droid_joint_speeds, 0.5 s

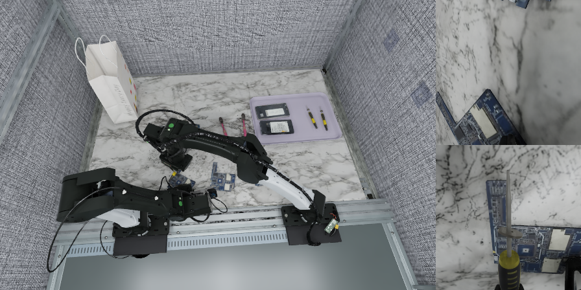R joints 66 147 143 -80 -8 97, 192 174 72, -10 14 -99, -53 -85 -7, 8. L joints -84 78 21 -24 -39 2, 124 137 16, 63 -5 -77, -77 -13 -62, 0. Camera -169 23 902, 48 -1 -88, -6 -100 -2

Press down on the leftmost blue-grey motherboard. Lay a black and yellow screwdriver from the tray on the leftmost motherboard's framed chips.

[0.01, 0.11, 0.08, -0.05, 0.00, 0.01, 1.00, 0.00, 0.00, 0.00, 0.00, 0.00, 0.00, 1.00]
